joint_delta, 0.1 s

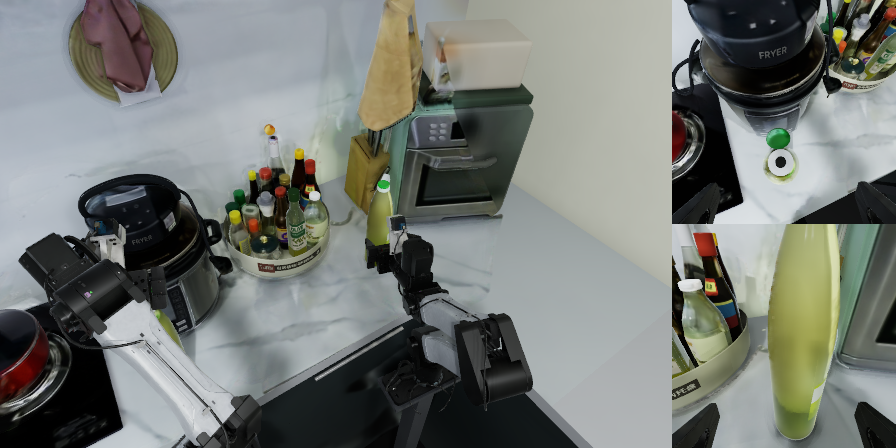R joints -10 44 6 27 -1 0, 296 -303 165, 97 -16 -17, -17 -99 -1, 94. L joints 28 61 96 -87 31 33, 213 266 373, 71 -19 -68, -26 -96 0, 94. Camera -370 167 973, 65 -32 -68, -44 -90 0

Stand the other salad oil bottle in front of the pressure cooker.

R487544496560502501501 L500500500500500500501
